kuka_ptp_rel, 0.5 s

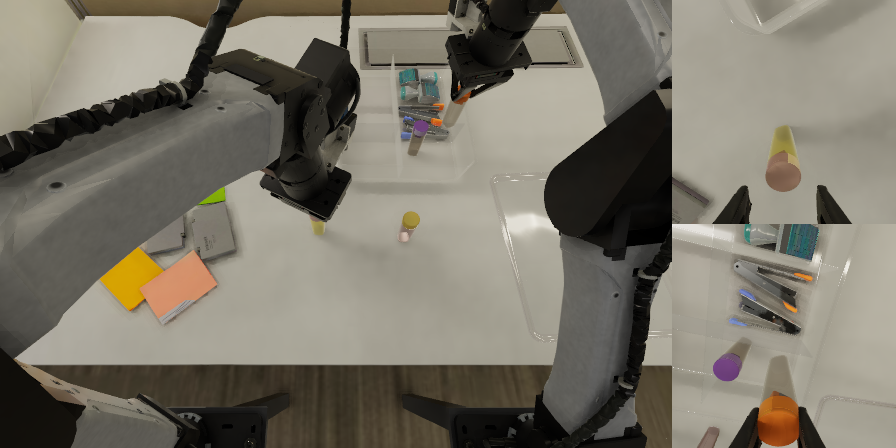R joints 6 139 145 -87 -1 -6, 492 -173 144, 15 4 -99, 22 -98 0, 25. L joints -28 101 77 -56 0 0, 316 61 102, 14 -8 -99, -47 -88 0, 43. Camera 82 27 541, 41 1 -91, 0 -100 -1

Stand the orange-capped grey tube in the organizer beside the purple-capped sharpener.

R: PTP_REL {A1 0.02, A2 -3.46, A3 -16.55, A4 12.15, A5 0.06, A6 0.19}
R: GRIP(14.7)
L: PTP_REL {A1 0.12, A2 1.02, A3 -1.56, A4 1.85, A5 0.11, A6 -0.03}
L: GRIP(44.3)
